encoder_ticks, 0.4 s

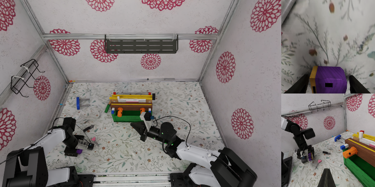R joints 42 70 21 47 -23 12, 224 -11 220, 42 91 -3, 89 -42 -21, 0. L joints 7 76 33 -47 0 103, 173 327 17, 0 1 -100, -99 12 0, 72. Camera -117 -51 881, 64 0 -77, -1 -100 -1
2525,2849,2291,2580,1787,2182,0,2129,2918,2422,1512,2047,3226,72

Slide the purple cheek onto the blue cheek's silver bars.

2525,2849,2291,2580,1787,2182,0,2129,2918,2419,1515,2047,3226,69
